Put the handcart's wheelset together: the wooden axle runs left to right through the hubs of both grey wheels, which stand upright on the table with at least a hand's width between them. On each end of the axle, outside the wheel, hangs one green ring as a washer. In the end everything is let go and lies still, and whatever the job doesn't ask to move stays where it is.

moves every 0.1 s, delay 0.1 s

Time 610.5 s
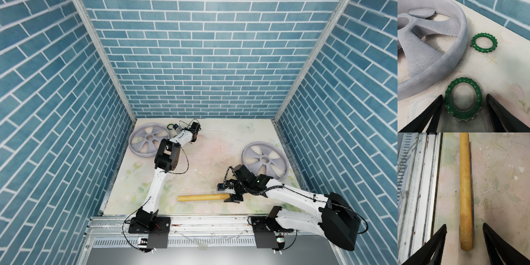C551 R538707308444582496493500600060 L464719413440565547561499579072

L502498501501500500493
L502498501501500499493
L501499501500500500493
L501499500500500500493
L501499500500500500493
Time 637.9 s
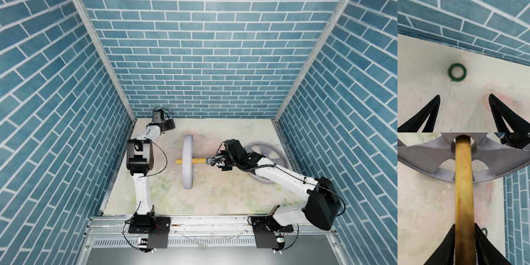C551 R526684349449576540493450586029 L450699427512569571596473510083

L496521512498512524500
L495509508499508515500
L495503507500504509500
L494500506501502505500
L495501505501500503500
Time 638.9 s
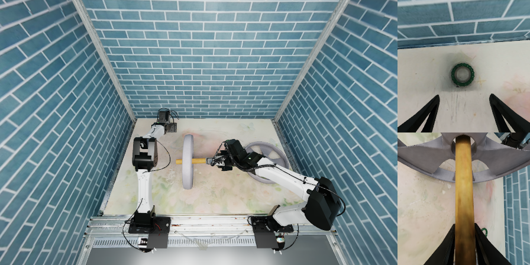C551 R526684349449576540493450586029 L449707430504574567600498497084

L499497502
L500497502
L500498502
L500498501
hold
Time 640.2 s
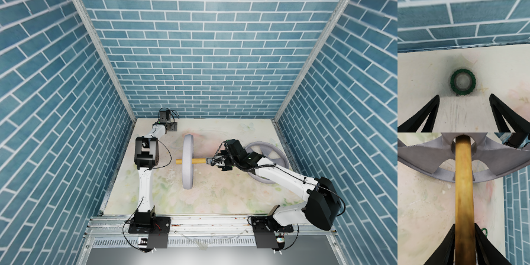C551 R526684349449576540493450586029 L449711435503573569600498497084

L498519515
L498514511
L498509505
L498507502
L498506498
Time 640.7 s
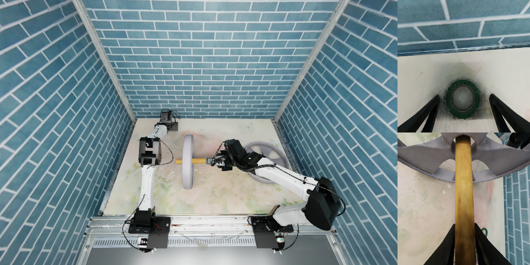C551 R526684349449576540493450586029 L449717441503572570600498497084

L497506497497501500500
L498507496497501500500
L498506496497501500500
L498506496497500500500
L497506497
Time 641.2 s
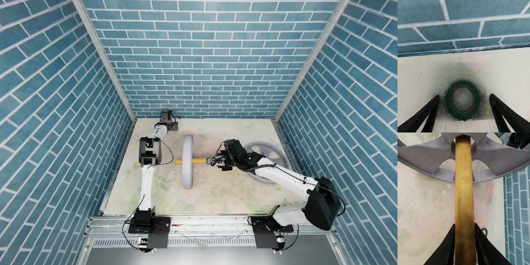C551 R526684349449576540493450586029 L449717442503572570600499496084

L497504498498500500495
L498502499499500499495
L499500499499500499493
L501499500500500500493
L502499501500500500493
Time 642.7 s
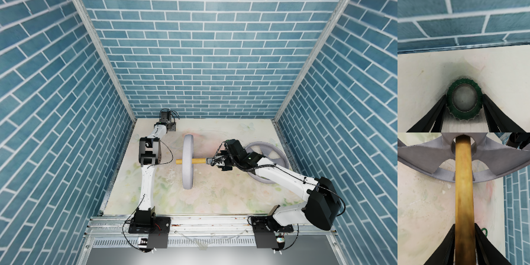C551 R526684349449576540493450586029 L448718441503573568600499497060

L498488497500496494500
L494473491500492485500
L492458484500488477500
L487442471500485467500
L483426464501482460500
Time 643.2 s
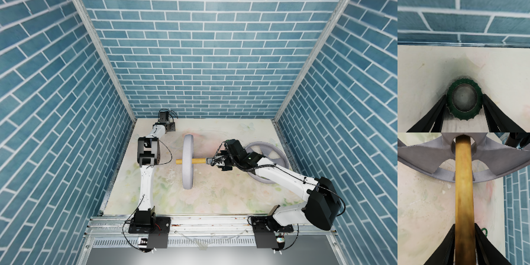C551 R526684349449576540493450586029 L447717438507574567599487505060

L485418455503482455500
L490418449504483453500
L500429440504486452500
L507439436503489452500
L515449432502492453500
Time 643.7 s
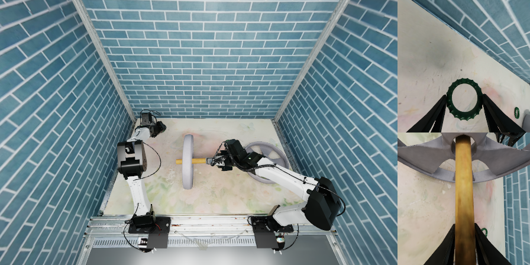C551 R526684349449576540493450586029 L439697415526568568575441530060

L518453430502493454500
L523458429501496457500
L526461428501498458500
L531467430500500460500
L534473428498502462500
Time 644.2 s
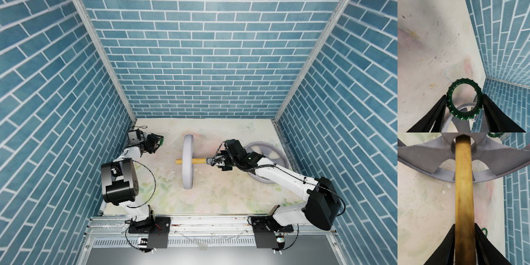C551 R526684349449576540493450586029 L445689383549552570531415542060

L539478431495504463500
L541481433494506465500
L541483444493507469500
L538485453492509474500
L531485470495509481500
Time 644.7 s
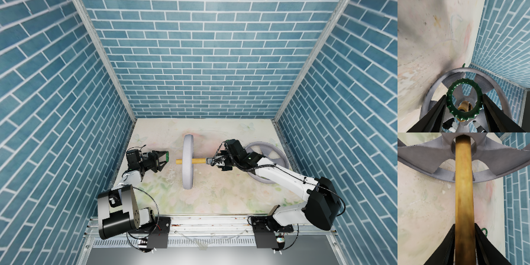C551 R526684349449576540493450586029 L458688356568535565495415552060

L527486480497509487500
L519488488499507492500
L513488492501506495500
L508489494502504497500
L506490495502503497500
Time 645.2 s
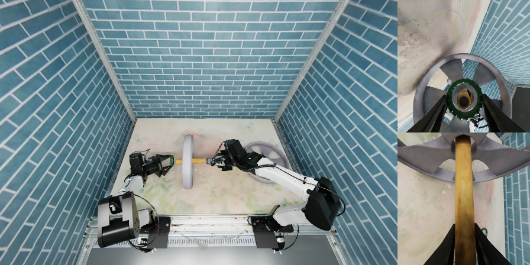C551 R527684349449576540493450586029 L465687351575530558488419557060

L506490496502503498500
L505491496502503498500
L505491496503503498500
L504492496502503498500
L503495497
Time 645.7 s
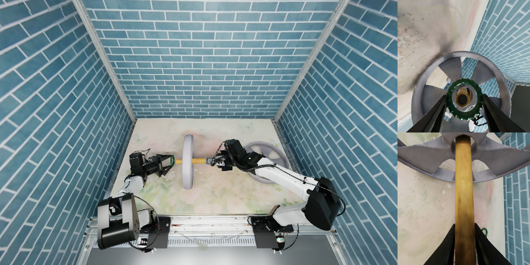C551 R527684349449576540493450586029 L466685350577528558488418556060

L502498498
hold
hold
hold
hold
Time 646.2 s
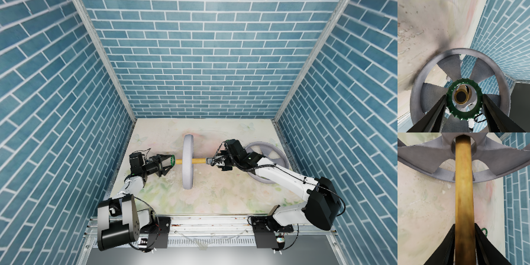C551 R527684349449576540493450586029 L467684349578527557488418556060

L501501500
L502500500
L505500499500502501500
L508500498500503501500
L510501497500504501500
L511500498501504501500
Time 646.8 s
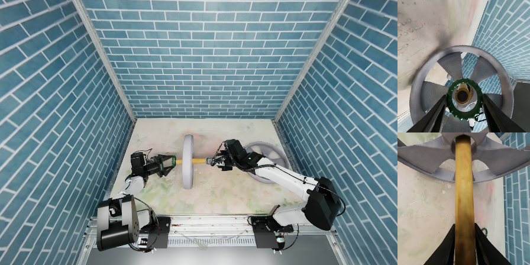C551 R527684349449576540493450586029 L469684348580527554489419557060

L510499500501504501500
L510498502501504501500
L510498504501504501500
L511498506501505501500
L512498507500505501500
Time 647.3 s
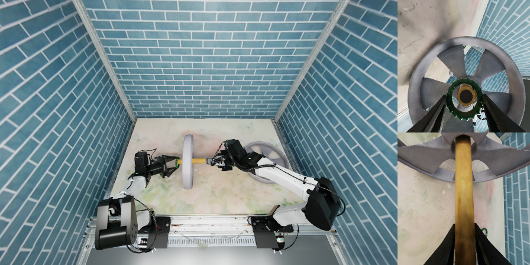C551 R527684349449576540493450586029 L474684347584527548493419558060

L513499507500505501500
L512500505500505500500
L511501505500504500500
L507500506500503501500
L506498507
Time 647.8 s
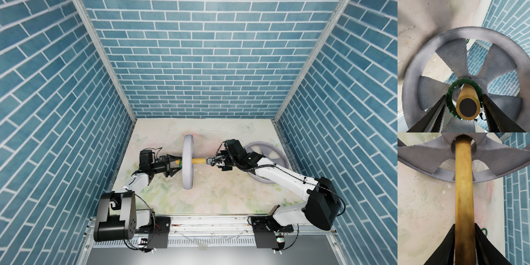C551 R526684349449576540493450586029 L480685346587528540498420560060

L503498507
L500500506
L499500507
L499500507
L499500506
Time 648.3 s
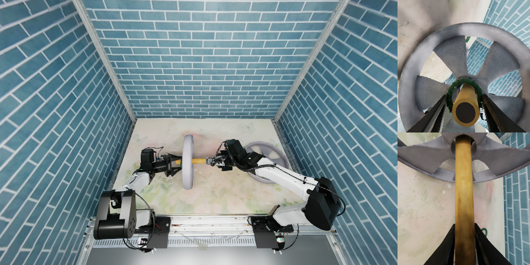C551 R526684349449576540493450586029 L481684347588528539499420560060

L499500504
L499501502501499501529
L499501502501500500529
L499501502501500500518
hold
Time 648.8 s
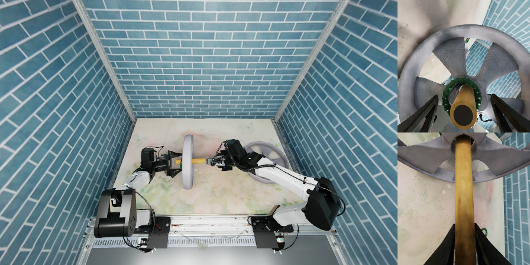C551 R526684349449576540493450586029 L481685348588528539499420560088

hold
L500498501
L498499501502499499500
L496499501502499497500
L493501500501498495500
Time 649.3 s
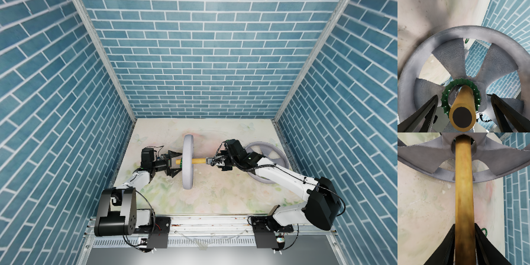C551 R526684349449576540493450586029 L481684349588527540499419558089

L491503498500498493500
L492505495498499493500
L494504494498500493500
L498502493499501494500
L499503492498502495500
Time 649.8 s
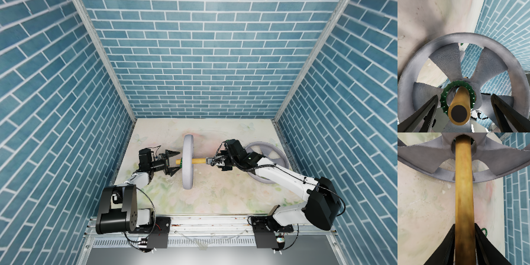C551 R526684349449576540493450586029 L478684350587522544493417555089

L501503492497502496500
L500503493497502497500
L500504493496501497500
L500505493496501498500
L500505494496501498500
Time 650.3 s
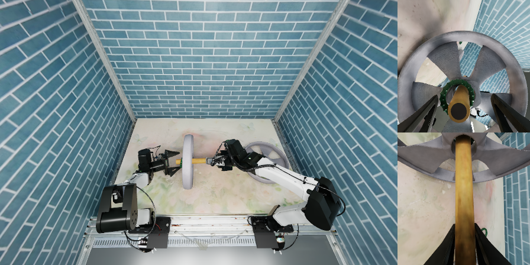C551 R527684349449576540493450586029 L478683350588520543492416554089

L500504495497501499500
L500503497
L500503498
L501502498
L500502499
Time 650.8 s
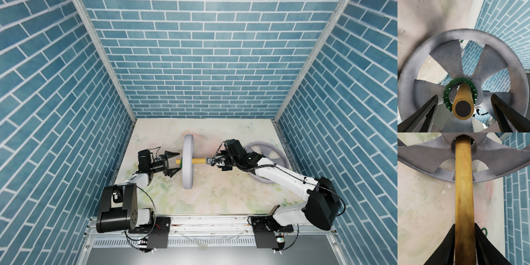C551 R527684349450576540493450586029 L478684349589519542491418556089

hold
hold
hold
hold
hold
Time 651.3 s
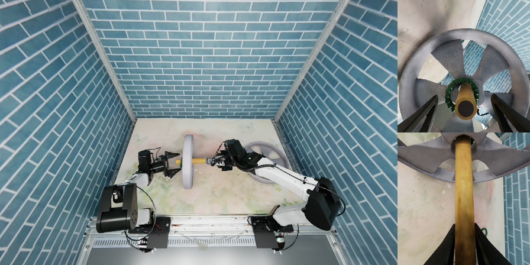C551 R527684349450576540493450586029 L478685348589520542491419557089

hold
L498500501
L497500502
L496500502
L497499502501500500487
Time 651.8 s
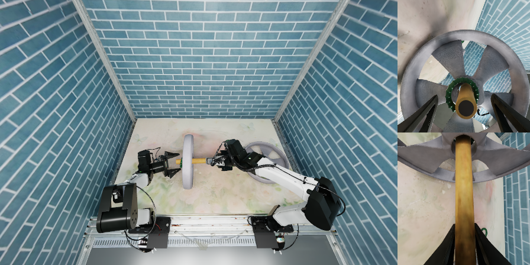C551 R527684349450576540493450586029 L477685348589520542491418557089

L499498501501500500487
L500497502501500499492
L500497502
L500497501
L500497501
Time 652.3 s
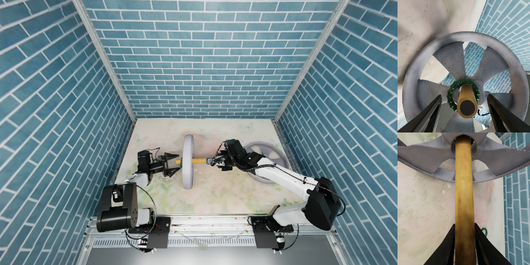C551 R527684349450576540493450586029 L477686348588520542491418557076

L500497501501500500489
L500498501501500500489
L500499501501500500494
hold
hold
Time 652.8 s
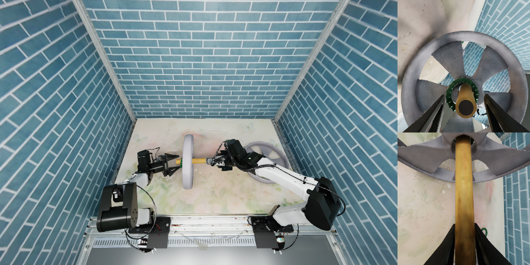C551 R527684349450576540493450586029 L477685349589519542491418556066

hold
L500500500500500500460
L500500500499500500460
L500500500499500500460
L500501499499500500471
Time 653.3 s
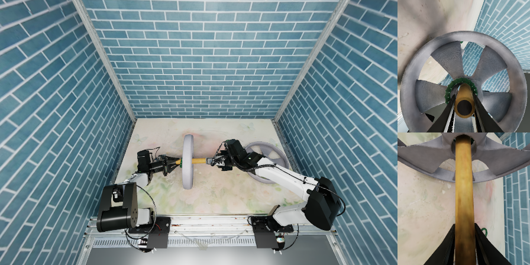C551 R527684349450576540493450586029 L476685349589519542491418556029

L500501500499500500472
L500501500499500500472
hold
hold
hold
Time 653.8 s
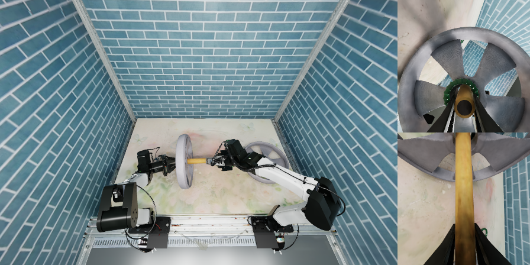C551 R527684349450576540493450586029 L476685349589519542491418556029

hold
R500500500500499500531
R500500500500499500531
R500500500500499500527
hold
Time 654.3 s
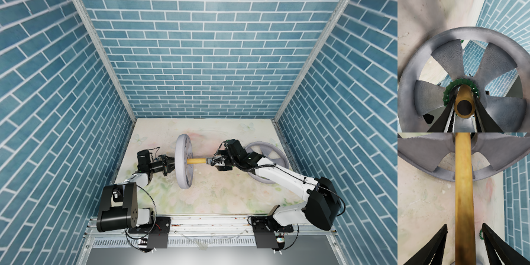C551 R527684349450576540493450586058 L476685349589519542491418556029

hold
hold
hold
hold
hold
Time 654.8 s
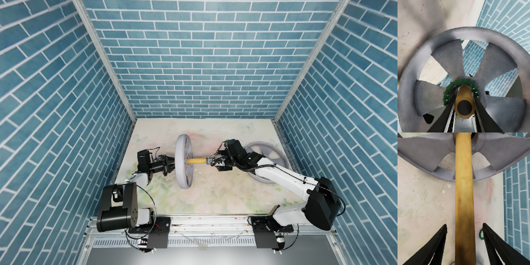C551 R527684349450576540493450586059 L476685349589519542491418557029

R501497498
R503494496
R508486493498502502500
R513477492497504503500
R518466495494512506500
R520461499491519508500
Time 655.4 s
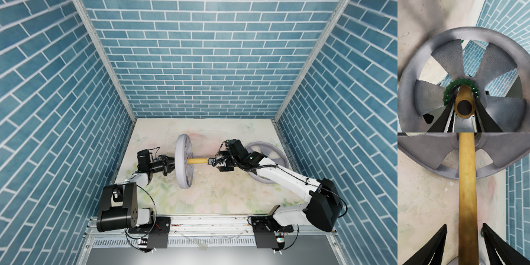C551 R529683348451578539493452588059 L476685349589519542491418557029

R522467508485530510500
R525477514480537510500
R529488522478544509500
R530499528476547508500
R533508531476549507500
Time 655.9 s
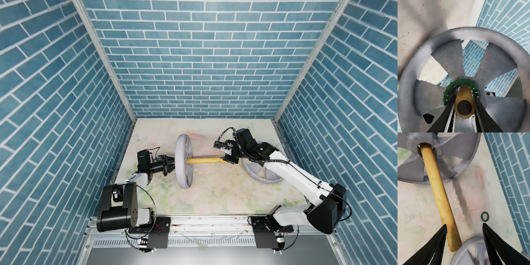C551 R536669354456579544531467589059 L476685349589519542491418557029

R535511533478550507500
R537512534481551506500
R538512535483552506500
R540514535485553506495
R542517534486553506495
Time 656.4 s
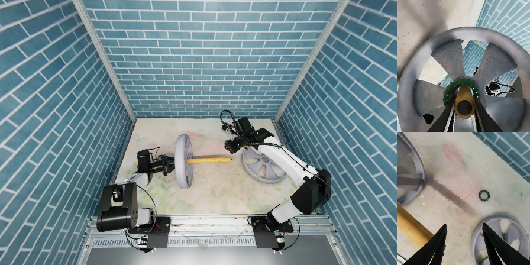C551 R546672369476587543579492561058 L476685349589519542491418557029

R545519532488553505500
R547521532489553504500
R549523530491554503500
R550525529493554503500
R552528525494555502500
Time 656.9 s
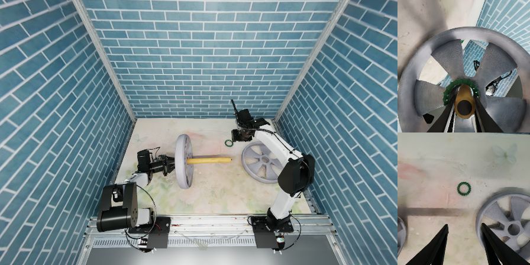C551 R561679385496592538600502504055 L476685349589519542491418557029

R553529523496555502500
R554531521497555501500
R554532518499555500500
R553534515501554500495
R552535511502554499495
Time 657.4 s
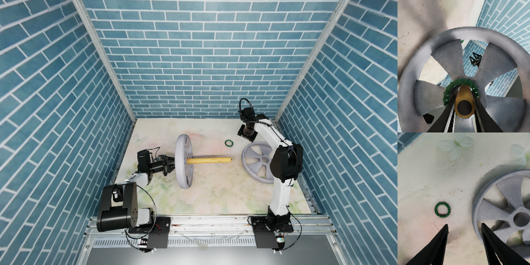C551 R580691397514595529582505443054 L476685349589519542491418556029

R546533507503550499500
R540529506505547499500
R529522502505536499500
R521515501505528498500
R514507501504518497500
